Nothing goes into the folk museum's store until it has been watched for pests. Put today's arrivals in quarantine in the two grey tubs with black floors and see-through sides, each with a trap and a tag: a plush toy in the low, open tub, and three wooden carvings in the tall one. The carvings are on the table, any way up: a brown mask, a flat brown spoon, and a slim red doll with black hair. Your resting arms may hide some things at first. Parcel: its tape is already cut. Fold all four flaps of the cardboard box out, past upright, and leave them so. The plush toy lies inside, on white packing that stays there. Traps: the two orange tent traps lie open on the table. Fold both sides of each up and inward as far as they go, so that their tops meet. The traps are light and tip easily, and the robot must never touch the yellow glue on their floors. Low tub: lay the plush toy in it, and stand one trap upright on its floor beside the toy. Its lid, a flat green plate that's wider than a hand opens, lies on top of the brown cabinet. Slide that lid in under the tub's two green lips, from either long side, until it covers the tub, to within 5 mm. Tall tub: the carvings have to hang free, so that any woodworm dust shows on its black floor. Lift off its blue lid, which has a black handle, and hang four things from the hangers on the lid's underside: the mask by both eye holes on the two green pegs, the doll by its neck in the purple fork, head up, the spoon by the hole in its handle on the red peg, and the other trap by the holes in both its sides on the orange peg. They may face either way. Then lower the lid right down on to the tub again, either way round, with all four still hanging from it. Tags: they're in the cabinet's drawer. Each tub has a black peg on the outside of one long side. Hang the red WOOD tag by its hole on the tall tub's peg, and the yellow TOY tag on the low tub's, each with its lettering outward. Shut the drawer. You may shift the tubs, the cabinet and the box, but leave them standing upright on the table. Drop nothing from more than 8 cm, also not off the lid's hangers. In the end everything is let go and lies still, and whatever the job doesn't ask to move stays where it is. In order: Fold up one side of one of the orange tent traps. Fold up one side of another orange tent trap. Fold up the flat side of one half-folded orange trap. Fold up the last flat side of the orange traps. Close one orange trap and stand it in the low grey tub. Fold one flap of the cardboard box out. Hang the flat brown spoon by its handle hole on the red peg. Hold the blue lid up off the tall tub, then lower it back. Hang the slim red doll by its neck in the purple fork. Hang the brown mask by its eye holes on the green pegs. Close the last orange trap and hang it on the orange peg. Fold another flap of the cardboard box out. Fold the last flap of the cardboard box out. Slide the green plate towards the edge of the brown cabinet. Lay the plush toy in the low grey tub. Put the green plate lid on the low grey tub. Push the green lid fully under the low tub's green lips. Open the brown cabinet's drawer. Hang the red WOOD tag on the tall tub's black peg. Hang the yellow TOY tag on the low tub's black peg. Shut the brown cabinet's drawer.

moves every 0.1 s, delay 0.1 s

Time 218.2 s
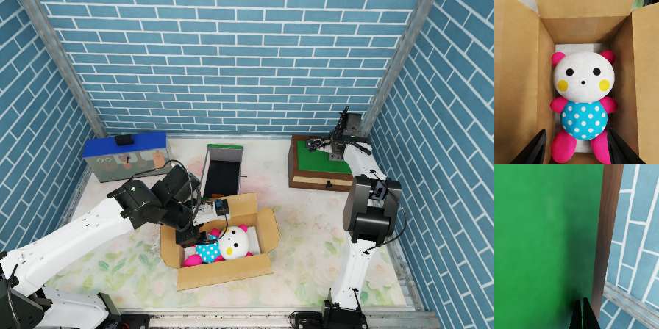C549 R584682431506572569505431572000 L480668333548587512519503402057

R499502500 L497502494
R499502499 L499501497
R499502499
R500502499
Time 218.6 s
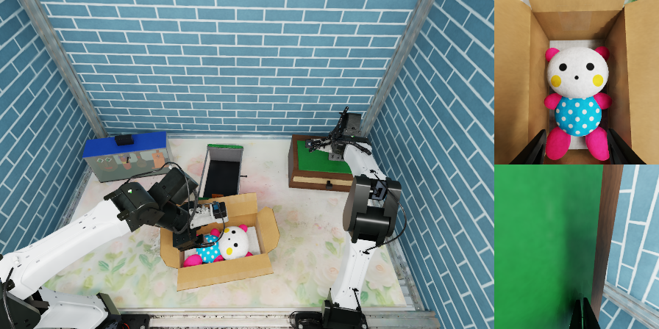C549 R584682431506572569505431572000 L479668331549587510519501402057

R500502499
R500502499
R499502499
R500502499
R500502499
R500502499
hold
hold
R500502499
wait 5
R500502496 L500512501
R499501493 L501524501
R499502490 L501531501
R499502487 L504525504
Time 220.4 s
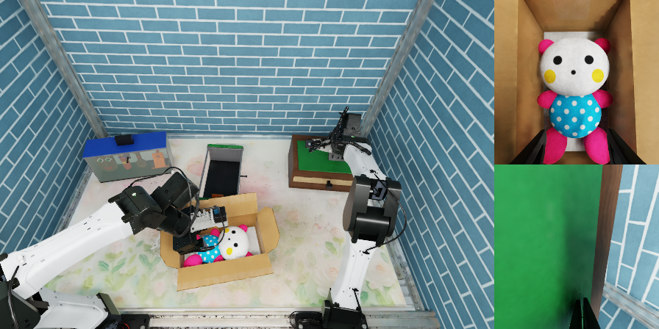C549 R584682431506572570505430571000 L477676330545589507519498402057

R499502486 L507514506504500496500
R498502486496500501500 L508508507504500495500
R498502486495500501500 L507506507504500496500
R498502486495500501500 L506505505503500496500
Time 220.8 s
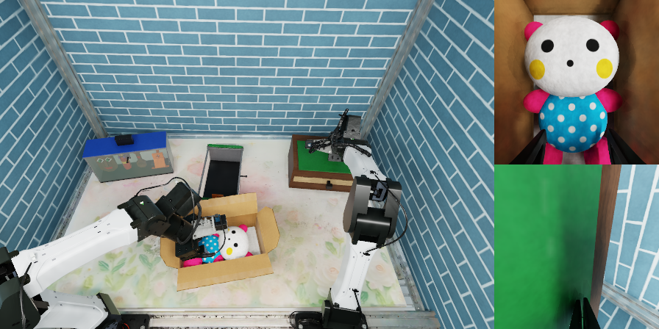C549 R584682431506570571505429570000 L478682330546589507519498402057

R498502486495500501500 L505502505503500497500
R498502486495500501500 L504501504503501497500
R498502487495500501500 L504502504503501497500
R499502489496500501500 L503504503502500498500
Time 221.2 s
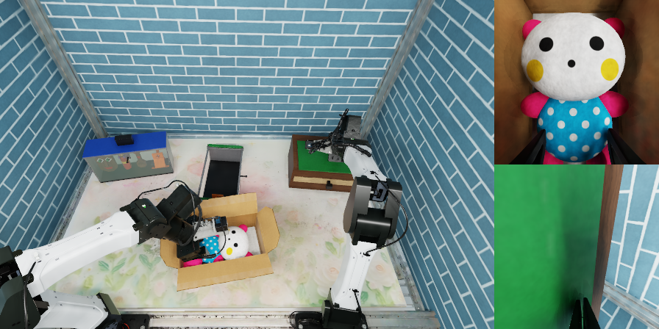C549 R584682429506572569505430572000 L478685330547588508519499402057

R500502494 L503505503
R500501497 L504503503502501498500
L504501503502501498500
L503500503
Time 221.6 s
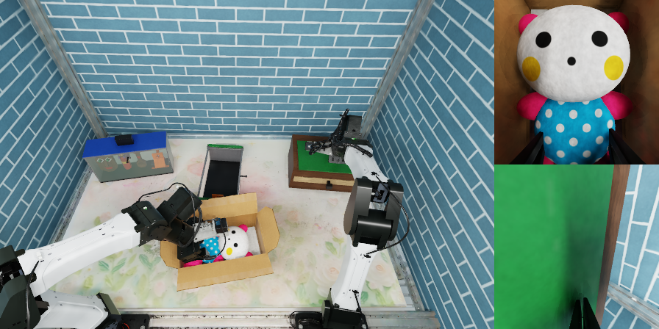C549 R583682428505573568505432573000 L478687331547588508519499402057

L503500502
L503500502
L502500501
hold
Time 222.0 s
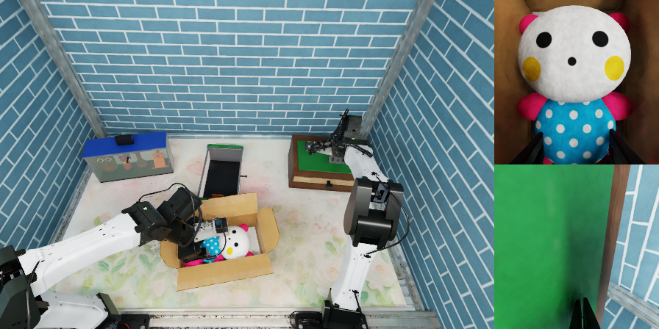C549 R583682428505573568505432573000 L479687331548587509519500402057

hold
hold
hold
R501493500 L500500500500500500460
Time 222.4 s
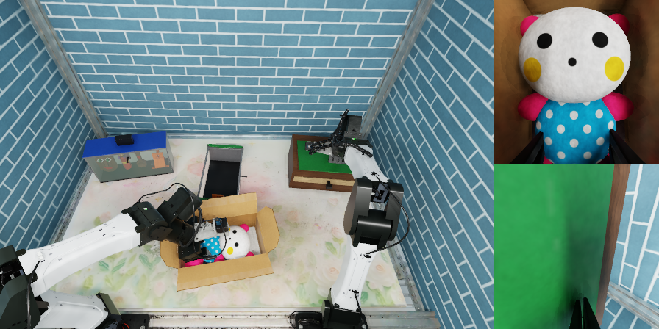C549 R583682428505573568505432573000 L479687331548587509518501402057

R501484500 L500500500500500500460
R501477507501500499500 L498501500500499501461
R502471515503500499500 L498502499499499501481
R503468523507500499500 L498502499499499501489
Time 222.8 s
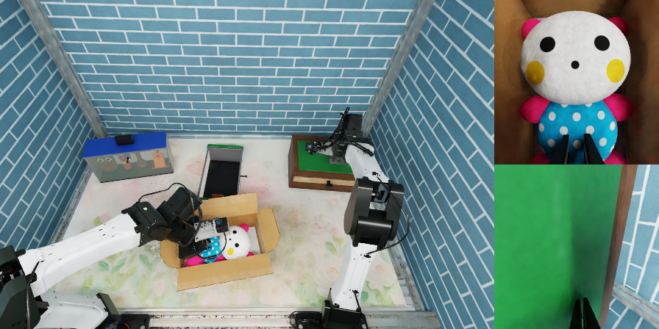C549 R583682425504578562506437578000 L479686331549586509518501402012

R503471532509500498500 L498501499499499501489
R503477533510500498500 L498501499499499501489
R503480534510500498500 L498501499
R502480531510500498500 L498501499
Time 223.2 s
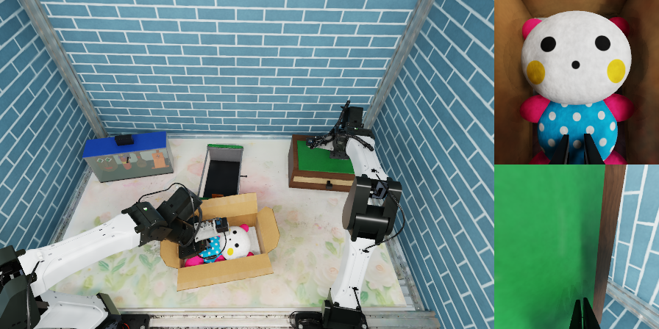C549 R584681429504579561507439579000 L479686331549586509518501402012

R502477531511500498500 L498501499
R502475531512500498500 L498501499
R502475531513500498500 L498501499
R502476531512500498500 L499501499
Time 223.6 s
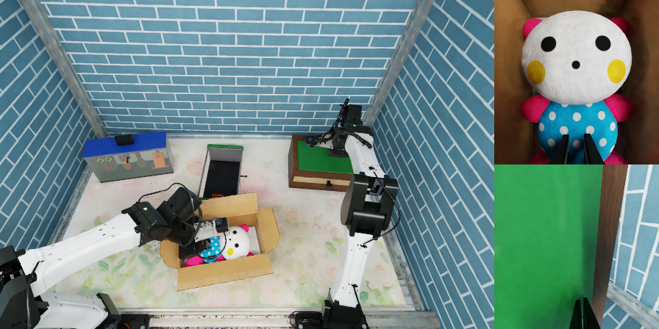C549 R584682431504580560507440580000 L479686331549587509518501402013

R501476529512500498500 L499501500
R501475527513500498500
R501475523513500498500
R501474523513500498500
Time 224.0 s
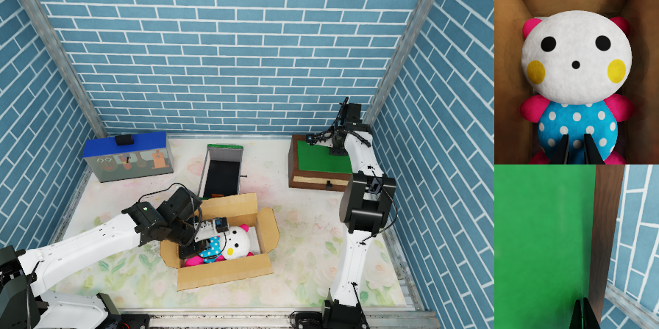C549 R584682433504580559507441580000 L479686331549587509518500402013

R501474523513500498500
R501474523513500498500
R502476522512500498500
R501480519511500498500
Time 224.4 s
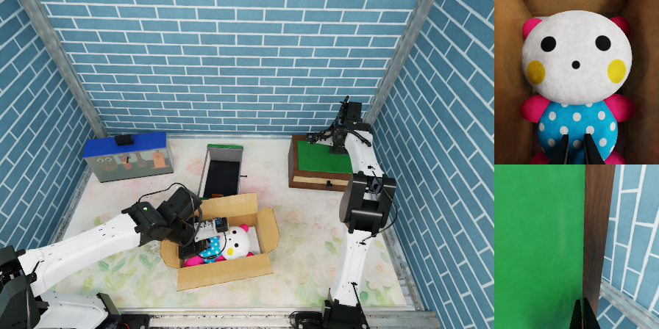C549 R585680434504579561506439579000 L479686331549587509518500402013

R501486515509500498500
R500492511506500499500
R500495507504500499500
R500498503
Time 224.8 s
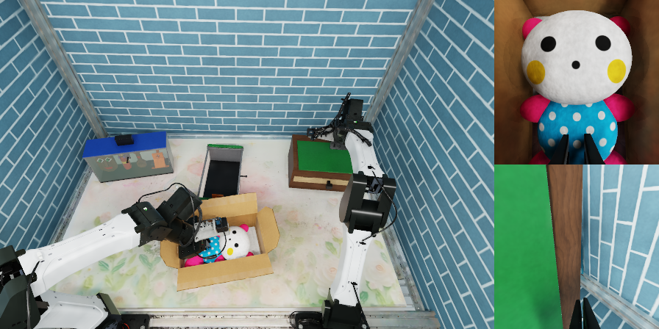C549 R585676438505574567506432574000 L479686331549587509518500402013

R500500501
hold
R500502499
R500503498
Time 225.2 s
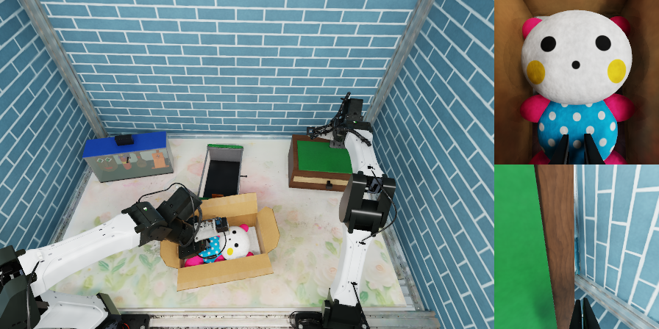C549 R585676439505572569505431572000 L479686331549587509518500402013

R500503498
R500503498
R500503498
R500502498
R500502498
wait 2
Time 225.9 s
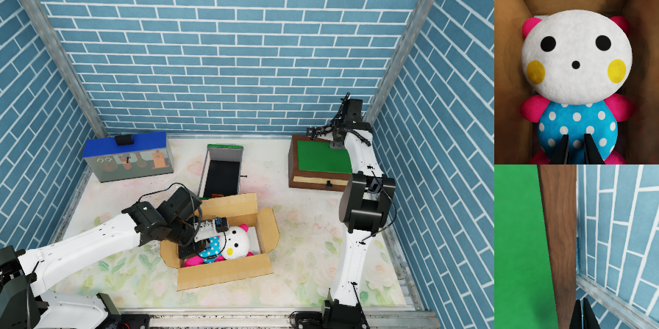C549 R585676439505573568505432573000 L479686331549587509519500402013

hold
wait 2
R499510501 L500491500
R498521502 L500482500
R499522503 L500469500
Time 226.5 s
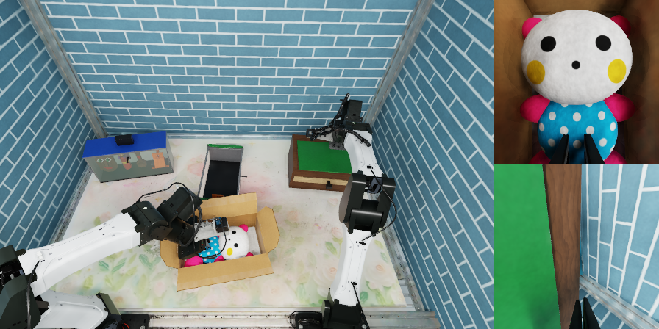C549 R585680438505575566506433574000 L478686331547588508519499402013

R499515505 L502458501
R500503507504500500500 L505448503504501496490
R500502505 L506444503504501495490
R500502502 L505455502503501495490
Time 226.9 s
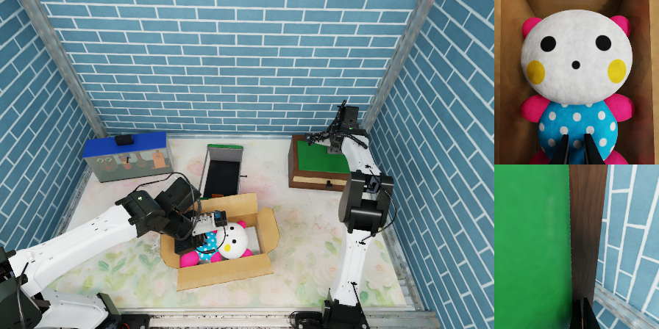C549 R585683439505573568505432573000 L478674331545589508519499402013

R500502501 L505456501502500496490
R500502501 L505455500502499496490
R500502501 L506455502503499495490
R500502500 L508450504503493492490
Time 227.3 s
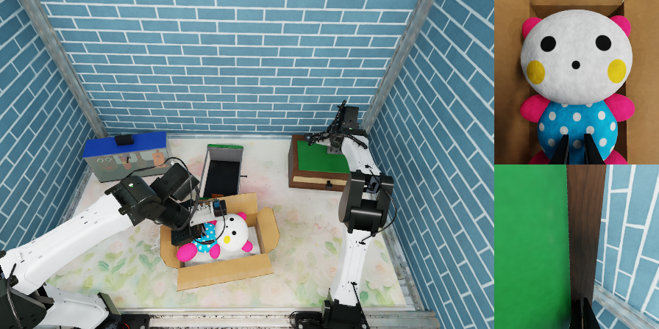C549 R585683439505573568505432573000 L478665331545589508520499402013

L509450505502488490490
L510453506502486489490
R500502499 L510455516502482489490
R500502499 L509457526502478489490
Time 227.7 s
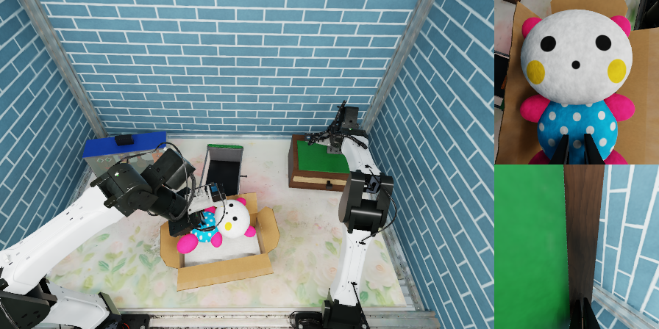C549 R585683440505573569505431572000 L478653333547587513530498405013

R499502499 L508463539503476490490
R499502499 L507470546503475491490
R500502499 L504477539504479492490
R500502499 L504481541505481492490
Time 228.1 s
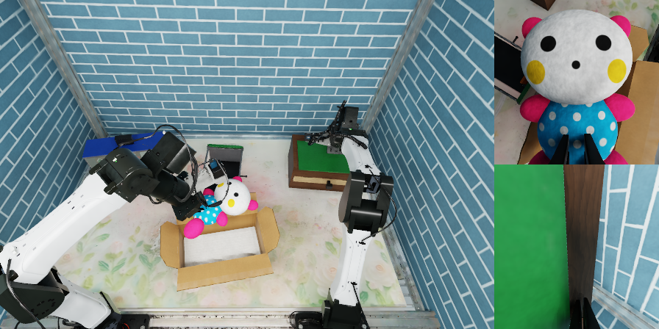C549 R585683440505573569505431572000 L479646344545586523552496415013

R499502499 L503481543506482492490
R499502499 L505478548508482492490
L505479553509482492490
L506480554509482492490
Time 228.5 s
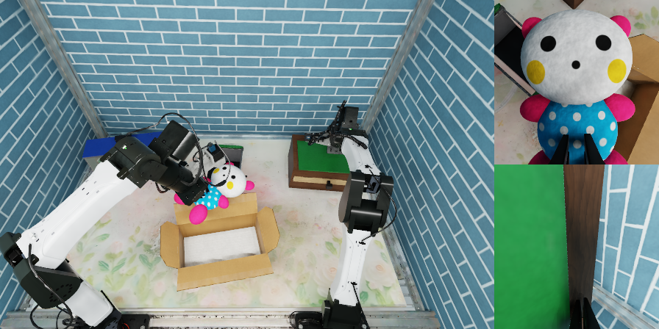C549 R585683440505573569505431572000 L478647355539587529566496425013

L505479556510482491490
L506477544510487491490
L507478543510487491490
L509478546510485491490
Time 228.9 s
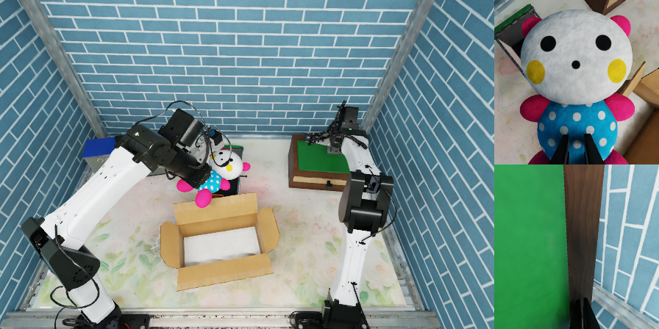C549 R585683440505573569505431572000 L477649367534587535577496436013

L510479552510483491490
L511492551508481493490
L512502547505480495490
L512502539504483496490
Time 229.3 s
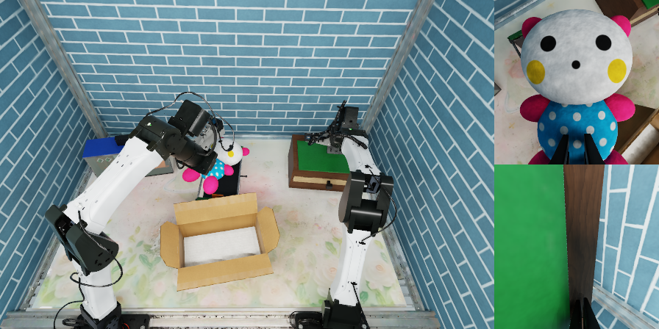C549 R585683440505573569505431572000 L479652380527588540586496449013

L509506536504483497490
L505510532503483498490
L503514530503483499490
L502516534504482500490
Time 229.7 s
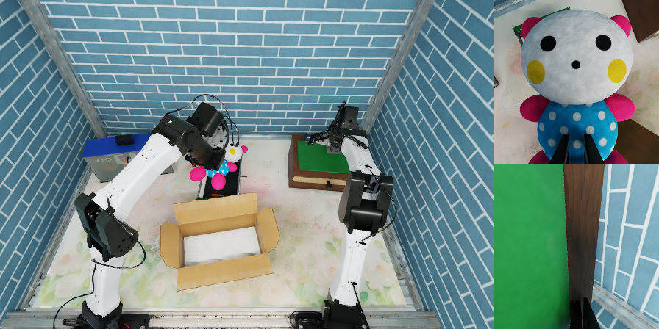C549 R585683440505573569505431572000 L481661388518590539593497463013

L501518536504482500490
L500516536505483499490
L500506529506486498490
L499501527508487497490
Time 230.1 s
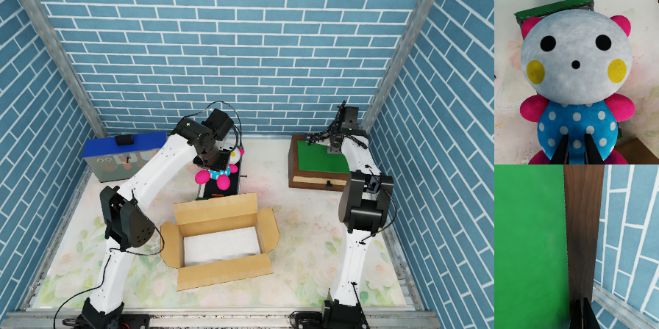C549 R585683440505573569505431572000 L481674395508593537597501477013

L501495527510488496490
L503494528510490496490
L505494529511491496490
L504493527510492496490
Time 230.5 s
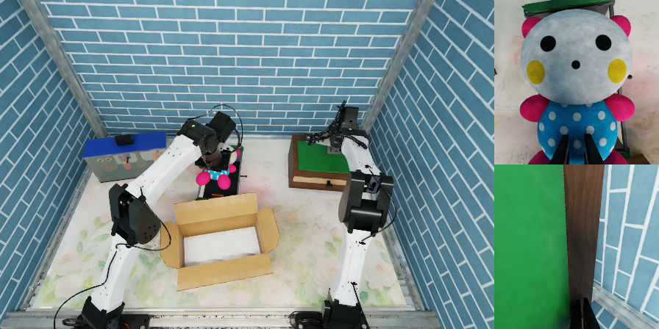C549 R585683440505573569506431572000 L480677398504593538599503484013

L503491523510493496490
L504488522510493495490
L503488521510494496490
L504489522510494496490
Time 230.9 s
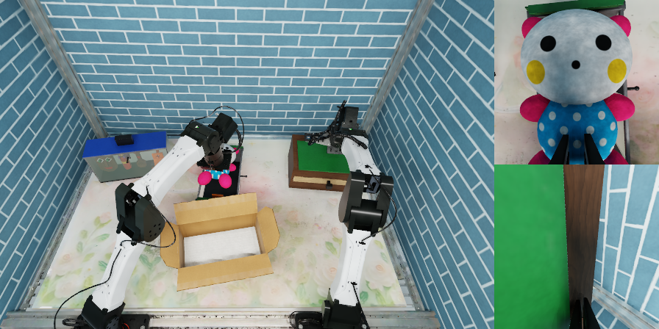C549 R585683440505573569506431572000 L480680401501592539599503490013

L504490522510494496490
L504488520509495496490
L504486518509496496490
L504483516509497496490
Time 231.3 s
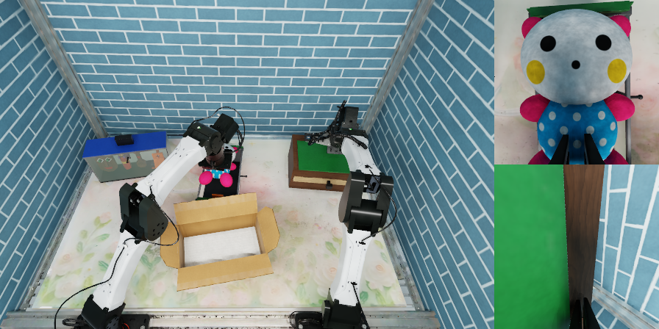C549 R585683440505573569506431572000 L480682404500592540600503493013

L502484512508498496490
L502484512508498497490
L502484512508498497490
L502484511507498497490
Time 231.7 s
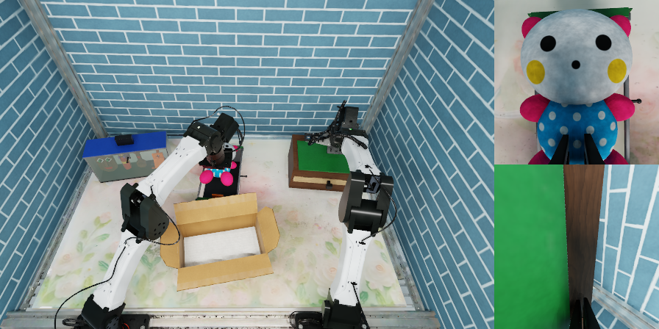C549 R585683440505573569506431572000 L480681404500591541600503493013

L503485509506499497490
L503488506505499497490
L501497503
hold
